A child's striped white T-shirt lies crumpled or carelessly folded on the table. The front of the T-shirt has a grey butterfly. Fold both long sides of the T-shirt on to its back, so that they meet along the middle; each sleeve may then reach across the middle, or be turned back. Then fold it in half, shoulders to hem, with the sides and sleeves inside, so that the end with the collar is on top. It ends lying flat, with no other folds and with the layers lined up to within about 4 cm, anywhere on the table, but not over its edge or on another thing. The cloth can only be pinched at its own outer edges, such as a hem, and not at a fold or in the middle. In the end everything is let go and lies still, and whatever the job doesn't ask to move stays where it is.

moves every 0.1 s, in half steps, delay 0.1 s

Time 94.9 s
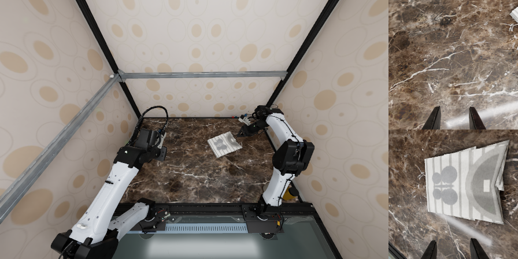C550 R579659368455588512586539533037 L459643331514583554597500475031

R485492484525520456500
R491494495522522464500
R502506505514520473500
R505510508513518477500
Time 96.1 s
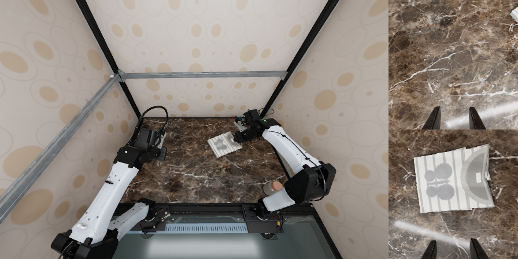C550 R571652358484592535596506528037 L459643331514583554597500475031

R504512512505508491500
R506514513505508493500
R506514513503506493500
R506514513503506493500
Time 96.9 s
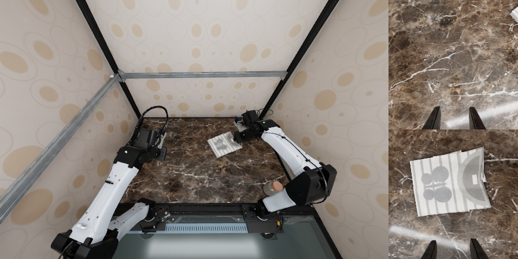C550 R571652359489592538597502525037 L459643331514583554597500475031

R500508504
R499508502
R498508499
R498508499
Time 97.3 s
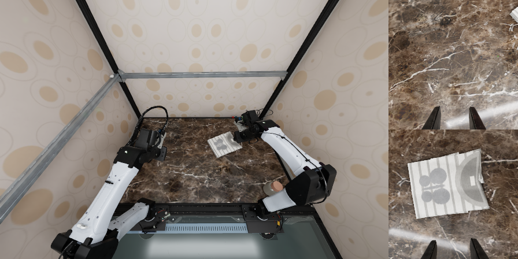C550 R571652359490591539597501524037 L459643331514583554597500475031

R498508499
R498506499
hold
hold
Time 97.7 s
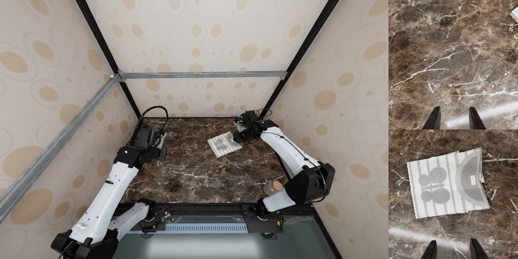C550 R571653359490592538597501524037 L459643331514583554597500475031

hold
hold
hold
hold
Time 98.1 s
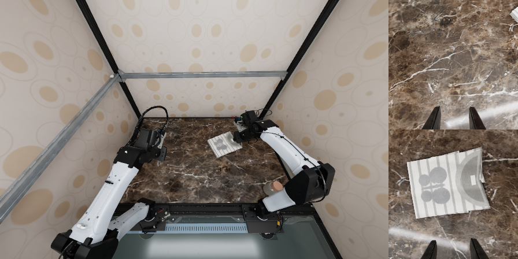C550 R571653359490592538597501524037 L459643331514583554597500475031

hold
hold
hold
hold
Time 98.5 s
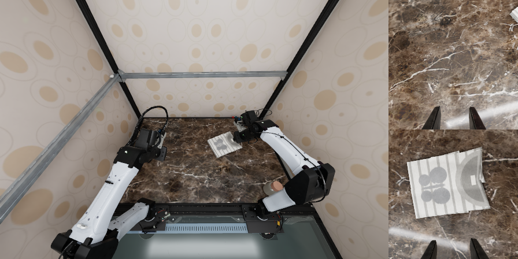C550 R571653359490592538597501524037 L459643331514583554597500475031

hold
hold
hold
hold
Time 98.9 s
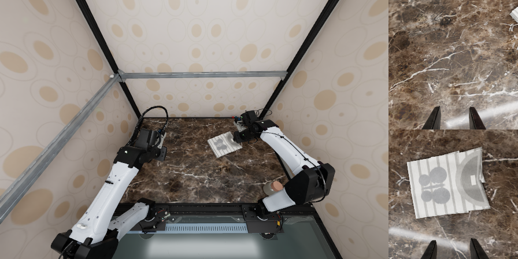C550 R571653359490592538597501524037 L459643331514583554597500475031

done
